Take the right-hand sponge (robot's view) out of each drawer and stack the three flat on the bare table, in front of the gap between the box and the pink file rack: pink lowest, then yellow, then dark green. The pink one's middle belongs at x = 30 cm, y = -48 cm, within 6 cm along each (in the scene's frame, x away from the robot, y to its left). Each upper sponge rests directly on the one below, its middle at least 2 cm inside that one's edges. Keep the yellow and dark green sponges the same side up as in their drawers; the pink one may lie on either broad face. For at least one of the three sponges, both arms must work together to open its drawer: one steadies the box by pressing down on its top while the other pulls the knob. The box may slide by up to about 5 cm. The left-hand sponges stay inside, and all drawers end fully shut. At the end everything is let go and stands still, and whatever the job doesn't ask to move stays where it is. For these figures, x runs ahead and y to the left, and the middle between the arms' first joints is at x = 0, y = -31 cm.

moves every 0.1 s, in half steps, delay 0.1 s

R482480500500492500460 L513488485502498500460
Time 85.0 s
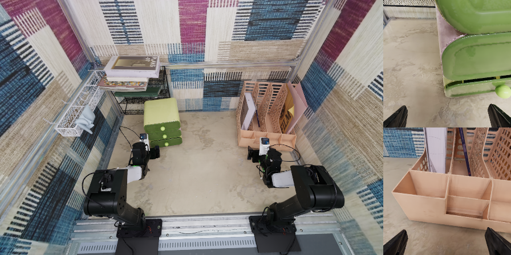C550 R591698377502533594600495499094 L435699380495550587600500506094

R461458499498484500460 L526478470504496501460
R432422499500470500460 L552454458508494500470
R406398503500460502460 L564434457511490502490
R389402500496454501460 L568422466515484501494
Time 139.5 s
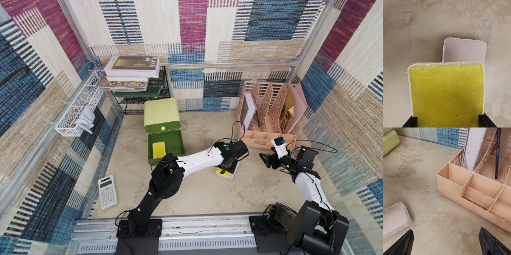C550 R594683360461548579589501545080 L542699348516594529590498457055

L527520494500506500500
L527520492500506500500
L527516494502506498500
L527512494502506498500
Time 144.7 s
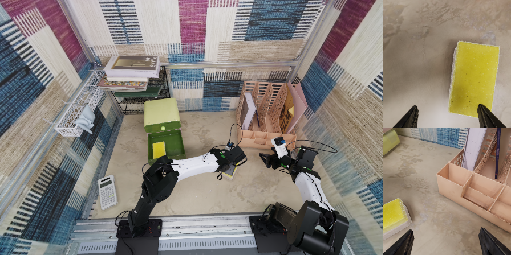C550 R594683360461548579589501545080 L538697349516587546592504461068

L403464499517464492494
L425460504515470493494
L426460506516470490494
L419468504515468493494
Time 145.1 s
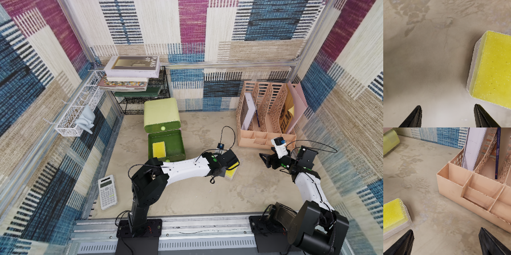C550 R594683360461548579589501545080 L527695346512585552596504472059

L396476495513464495494
L418474500513470495494
L416472502515468495494
L408474502514468497494
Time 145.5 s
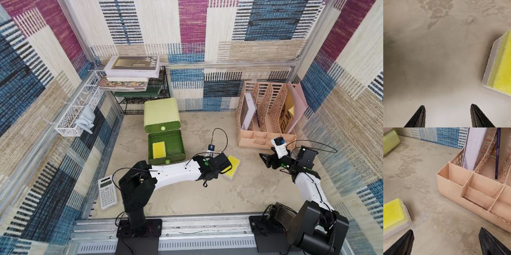C550 R594683360461548579589501545080 L517694344507583555598504481051

L392478495514464499494
L412478501512470497494
L409478498512468499494
L403482495512468499500
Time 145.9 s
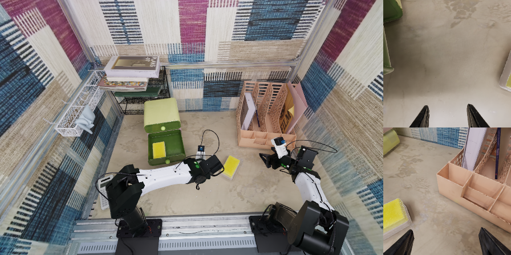C550 R594683360461548579589501545080 L506692342502581558600502493043

L385486489513464501500
L404484493511470502500
L404482503513468501500
L399486508515466503500
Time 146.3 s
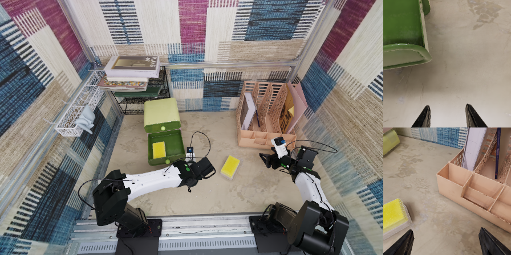C550 R594683360461548579589501545080 L495690340497579561600501504041

L397490509513468505500
L413486532520476506500
L431484558526484506500
L444486580530490508500
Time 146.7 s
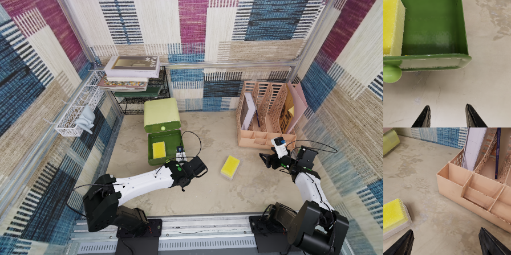C550 R594683360461548579589501545080 L484689343489576564599501516041

L457482592535494509500
L467476598539498510500
L471478601543500511500
L474482586539498510500
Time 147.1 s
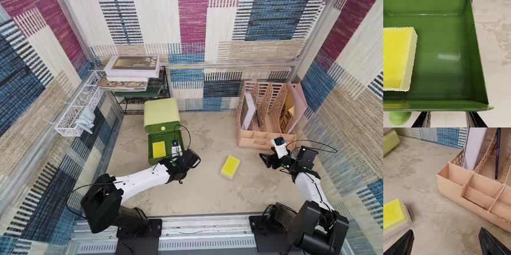C550 R594683360461548579589501545080 L478689355486567573598500519041

L473478590543498509500
L474472594545496508500
L473470590545496508500
L473466592545496508500
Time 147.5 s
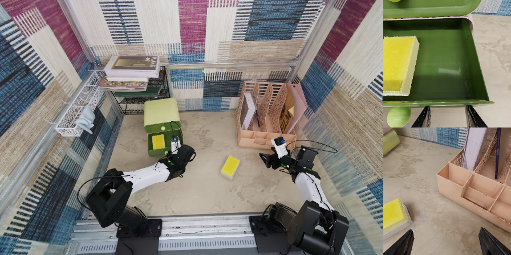C550 R594683360461548579589501545080 L476689368484555582598502518041

L474464594547496508500
L474462586544496504500
L476462583539496501500
L475462579535498500500
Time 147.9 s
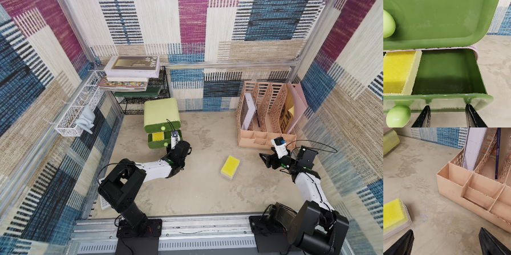C550 R594683360461548579589501545080 L473689381482540590598504518041

L477466581528498498500
L481466580524498497500
L487462562520500496500
L490464545515500495500
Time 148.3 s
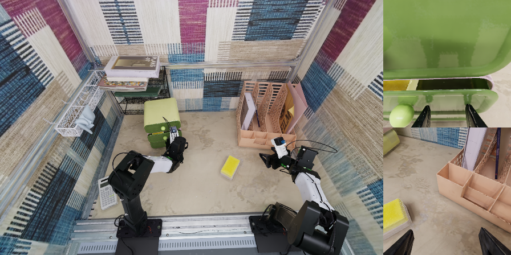C550 R594683360461548579589501545080 L470690392480532592598505520041

L493468524513500495500
L494470518511500493500
L497472497508498492500
L501476475506498492500
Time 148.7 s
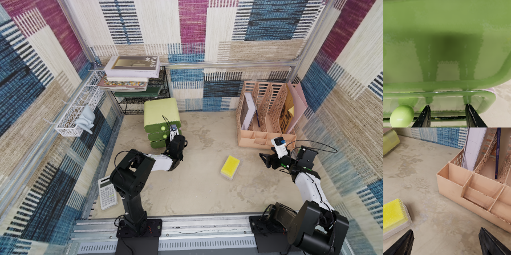C550 R594683360461548579589501545080 L470689394480531593598505519041

L503484448500498492500
L501496422494498491500
L496500425494496491500
L474526440492492492509
L455550455490490492509
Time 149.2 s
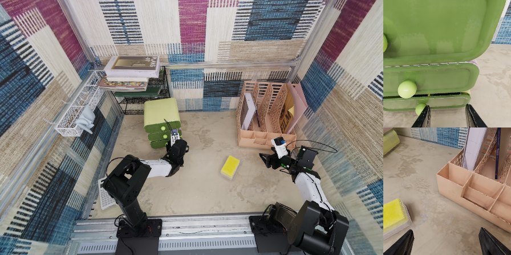C550 R594683360460548579589501545080 L473689385484535592599504516042

L449558462490490494505
L453550474492492494500
L458538487498494490500
L464532494500496490500
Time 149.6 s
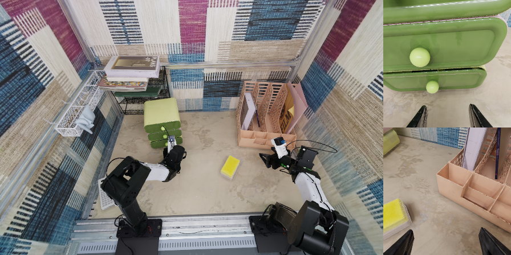C550 R594683360460548579589501545080 L467699379482542589598506518049

L470532492500496492500
L476524493500498492500
L483512496502498491500
L483508498504498491500
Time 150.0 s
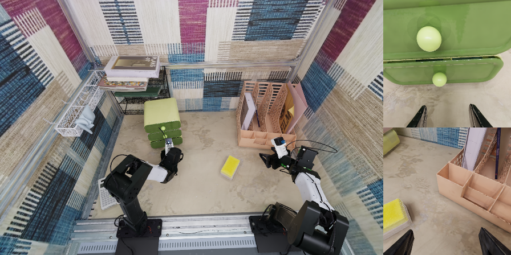C550 R594683360460548579589501545080 L464704378482544588598505518049

L483510498503496493500
L480516494501496494500
L478516493501496494500
L478516493501496494500
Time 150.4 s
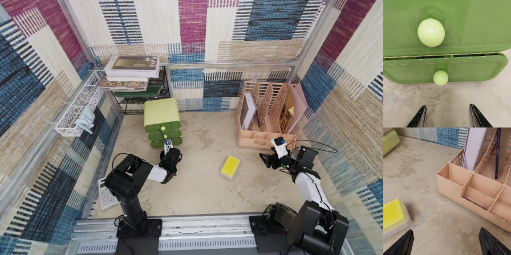C550 R594683360460548579589501545080 L463706378482545587598504518049

L480512494503496495500
L485506495503496495500
L487502497503496495500
L487498497503496495500
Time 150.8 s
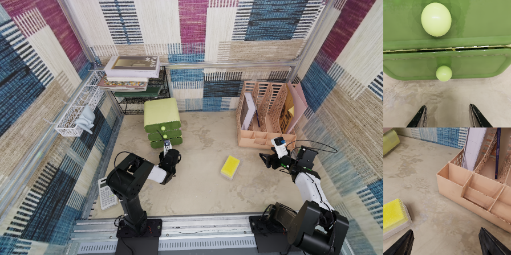C550 R594683360460548579589501545080 L462708377482546587598504518049

L487498497503496495500
L487498497503496495500
L487498497503496495500
L487498497503496495500
L489498496503496495500
L494496499
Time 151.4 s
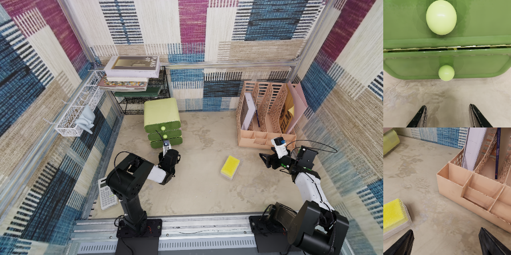C550 R594683360460548579589501545080 L461708377482546587598503519049

L498494500
L498494500
L498494500
L498494500
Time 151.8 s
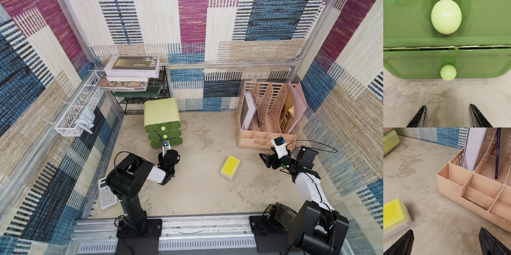C550 R594683360460548579589501545080 L460708377482546587598502519049

L498496500
L498496500
L498496500
L498496498
L498496498
L498496498
L498496500
L498496500
L500496500
L498496500
L498496500
L500496500
L496496517511500502500
L494498536517498502500
L488500556522498505500
L491492570524500505500
L495472571523502503500
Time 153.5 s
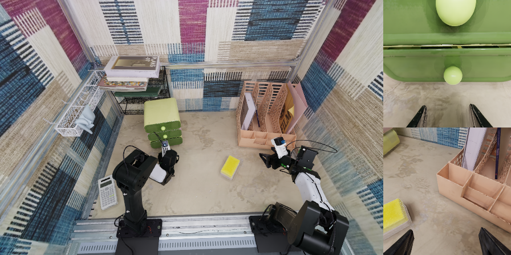C550 R594683360460548579589501545080 L458712381480542588598502521049

L501464561519504502500
L503470542513504501500
L505482530507504503500
L504494518503504503495
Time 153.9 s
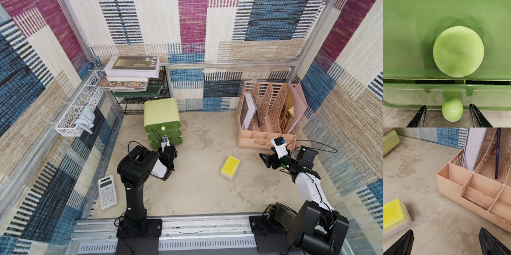C550 R594683360460548579589501545080 L457709389480535592598500522049

L505496511501504504495
L504496509500502502490
L504494509502502502490
L504494509502502502490
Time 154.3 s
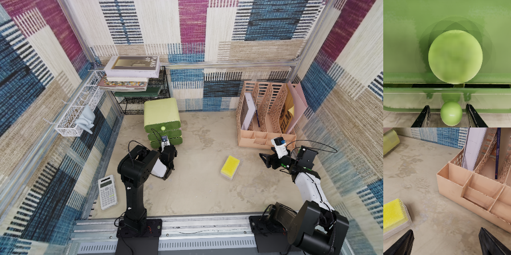C550 R594683360460548579589501545080 L457709389481535592598500521039

L502494510502502502490
L502494510502500502490
L502494510502500502490
L500494508503500503490
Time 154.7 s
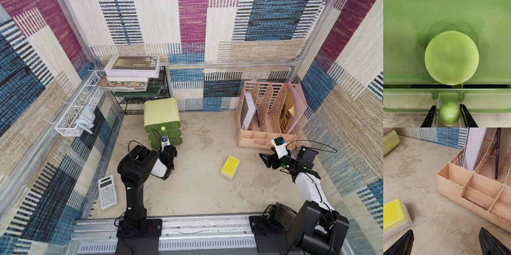C550 R594683360460548579589501545080 L458709390482535592598500519025

L497494507501498504490
L497496507501498504495
L497496507501498504495
L501496487498498502495
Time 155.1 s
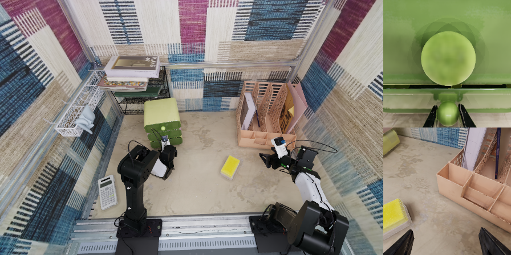C550 R594683360460548579589501545080 L458709390482535592598500519023

L505496468494498501505
L511498438482498500500
L512498415469496499500
L510500424469496499500
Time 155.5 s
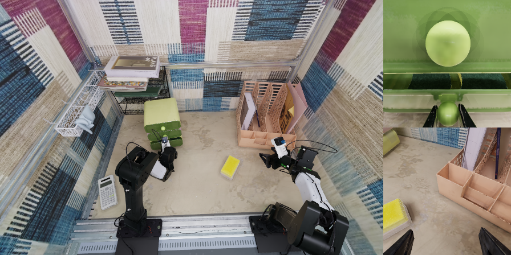C550 R594683360460548579589501545080 L459709385483539590598500519023

L511500422467496497500
L510500418464496496500
L508500424469496497500
L508502418466494495500
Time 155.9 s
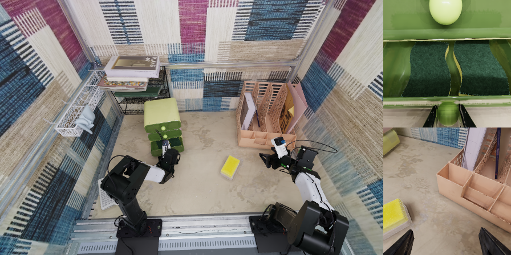C550 R594683360460548579589501545080 L462709373485554583598500518023

L511502411464494496500
L509500422469494497500
L508500418464496496500
L509500414462496494500
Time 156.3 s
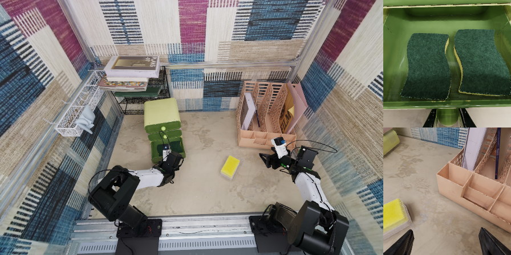C550 R594683360460548579589501545080 L464709361486568572598500518023

L507500423466496495500
L506500425467496497500
L505500429469494497500
L503500440475494497500
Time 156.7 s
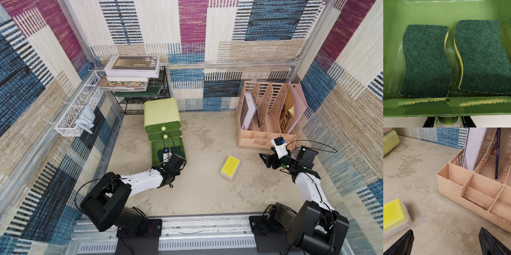C550 R594683360460548579589501545080 L466709352488577563598500518023

L499500451482496500500
L495500466488496501522
L493498477492496502522
L494498483495496503514
